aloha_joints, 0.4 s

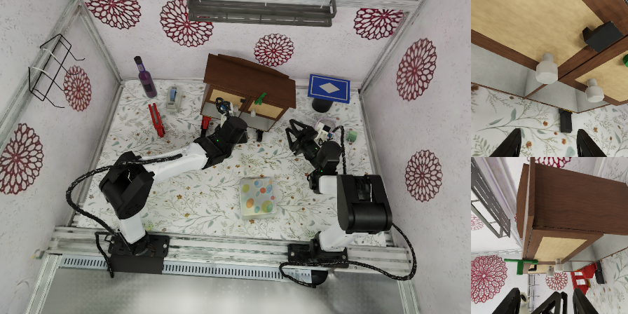R joints 2 96 28 65 -33 96, 403 -198 179, 82 57 0, -5 7 -100, 46. L joints -45 106 72 -2 -28 -41, 408 -6 163, 84 -19 -50, -2 -95 32, 49. Camera -122 -21 935, 46 1 -89, 5 -100 1
[-0.790, 1.845, 1.264, -0.041, -0.486, -0.708, 0.53, 0.029, 1.667, 0.490, 1.138, -0.577, 1.673, 0.50]

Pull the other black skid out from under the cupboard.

[-0.848, 1.920, 1.344, -0.031, -0.585, -0.666, 0.53, -0.087, 2.049, 0.772, 1.458, -0.685, 1.954, 0.49]
